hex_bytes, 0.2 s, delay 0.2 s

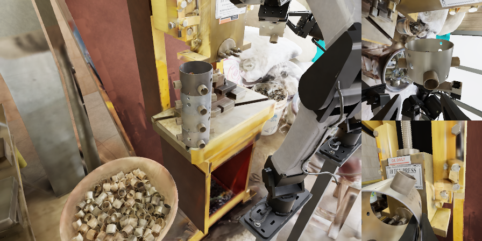R 334 179 799, -86 -29 43, 43 6 90, 7. L 257 137 673, 37 55 75, 25 -84 49, 55. Camera 568, -3 59 80, 100 5 0

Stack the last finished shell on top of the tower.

800800800800800800FFF82F89E8387D08AB7BB643
